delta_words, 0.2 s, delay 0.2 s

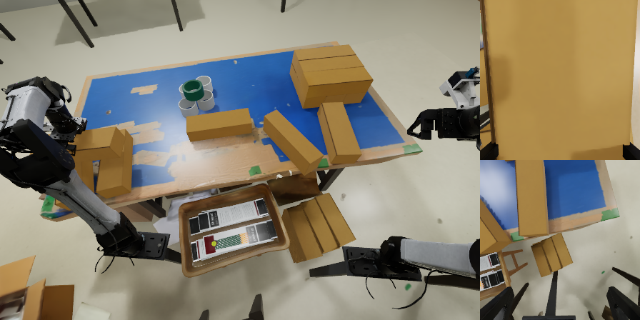R 469 413 326, 4 88 46, 100 -1 -8, 95. L -632 559 436, -32 94 -4, -8 2 100, 88. Camera 720, -4 85 53, 100 5 0

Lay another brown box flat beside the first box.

R right 0 L up 8 near 2 tipaway 1 ccw 1 tipleft 1 close 12
